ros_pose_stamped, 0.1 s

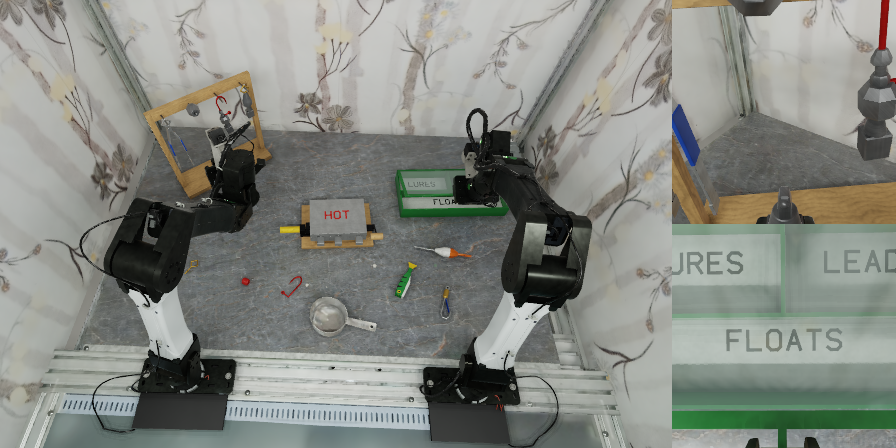R 441 -329 102, 40 3 -91, 6 -100 -1, 20. L 492 297 179, 82 55 -15, 55 -84 -4, 15. Camera -149 -6 903, 53 0 -85, 3 -100 1
right_pose: {position: {x: 0.4412, y: -0.3289, z: 0.1023}, orientation: {x: -0.978, y: -0.028, z: -0.207, w: 0.009}}
right_gripper: {position: 0.0201}
left_pose: {position: {x: 0.4922, y: 0.2972, z: 0.1791}, orientation: {x: -0.730, y: -0.202, z: -0.620, w: 0.202}}
left_gripper: {position: 0.0151}

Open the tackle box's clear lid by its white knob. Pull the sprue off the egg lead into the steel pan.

right_pose: {position: {x: 0.4699, y: -0.3273, z: 0.1532}, orientation: {x: -0.959, y: -0.028, z: -0.282, w: 0.010}}
right_gripper: {position: 0.0000}
left_pose: {position: {x: 0.4562, y: 0.2702, z: 0.1826}, orientation: {x: -0.748, y: -0.164, z: -0.622, w: 0.163}}
left_gripper: {position: 0.0000}
